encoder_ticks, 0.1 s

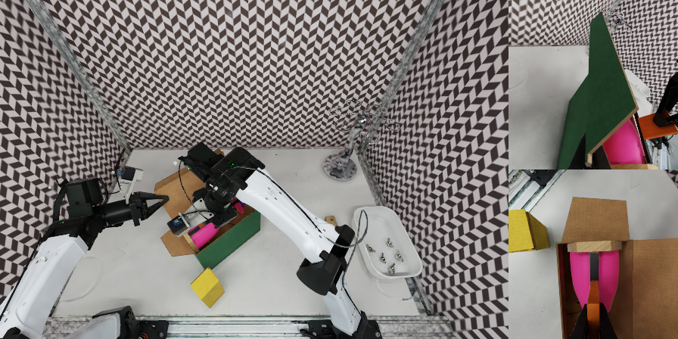R joints 53 120 140 -89 -15 -76, 233 80 254, -2 42 -91, 75 61 27, 9. L joints 11 66 50 -24 65 6, 299 208 250, 48 -84 -27, -67 -54 51, 4. Camera -42 -53 797, 64 0 -77, 0 -100 -1
2655,3417,3636,1038,1881,1184,9,2171,2796,2615,1777,2793,2119,4

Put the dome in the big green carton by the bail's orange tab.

2644,3450,3640,1015,1858,1174,0,2171,2796,2614,1777,2793,2119,0
